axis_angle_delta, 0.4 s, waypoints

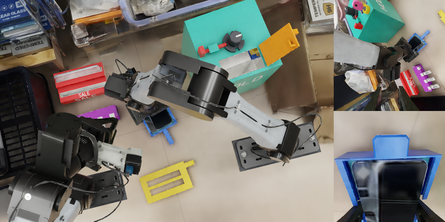R 199 33 25, -1 -8 -100, 27 -96 7, 73. L 121 126 344, 40 -55 -73, -66 38 -65, 26. Camera -8 36 1157, 16 -4 -99, -23 -97 0

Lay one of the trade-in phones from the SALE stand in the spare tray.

right position: -0.2 -0.2 -0.4; rotation: -0.91 0.41 0.01 0.4; gripper: 3.2
left position: 0.0 0.0 0.0; rotation: 0.15 0.87 0.48 0.1; gripper: 2.6
